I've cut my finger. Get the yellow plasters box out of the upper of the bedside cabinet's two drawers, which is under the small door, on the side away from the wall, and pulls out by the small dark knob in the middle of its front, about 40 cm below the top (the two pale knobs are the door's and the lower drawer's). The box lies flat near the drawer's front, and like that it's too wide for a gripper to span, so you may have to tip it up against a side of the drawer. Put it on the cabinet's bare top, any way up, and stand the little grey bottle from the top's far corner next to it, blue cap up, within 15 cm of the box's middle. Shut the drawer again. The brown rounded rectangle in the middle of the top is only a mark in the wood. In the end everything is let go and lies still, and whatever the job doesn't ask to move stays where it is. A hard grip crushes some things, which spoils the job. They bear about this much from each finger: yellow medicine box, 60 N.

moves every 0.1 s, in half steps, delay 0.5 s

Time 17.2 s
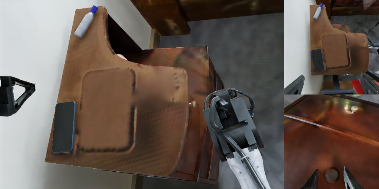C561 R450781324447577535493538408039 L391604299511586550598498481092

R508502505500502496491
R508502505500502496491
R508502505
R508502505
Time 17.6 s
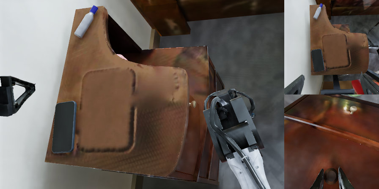C561 R450781324447577535493537407022 L391604299511586550598498481092

R508502505
R508502505
R508502505
R508502505
R508502505
R508502505
R518502503
R530502500
R554502496
R575502490
R610504485
R630502480498502494490
R642502479497502492490
R644502479497502492490
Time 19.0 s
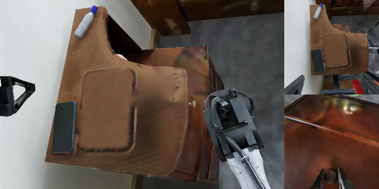C561 R450781324447577535493537408022 L391604299511586550598498481092

R644500483499502492490
R644500483499504490490
R642500483501504490490
R640500485501504488490
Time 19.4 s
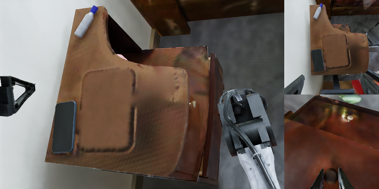C561 R462781322445576536493538408022 L391604299511586550598498481092

R625500488501504488490
R609500489499504488490
R591500493499504488490
R581498494499504488490
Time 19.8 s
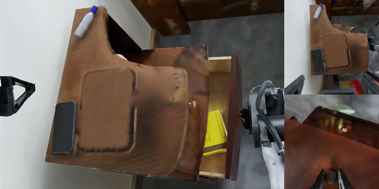C561 R479781320444575535493538408022 L391604299511586550598498481092

R573498496499504488490
R569500495499504488490
R558500499499504488490
R548498500499504490490
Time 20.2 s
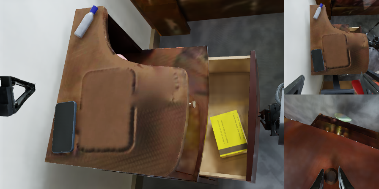C561 R494781317444575536493538408022 L391604299511586550598498481092

R540498501499504490490
R538500501499504490490
R538500501499504490490
R538500501499504490490
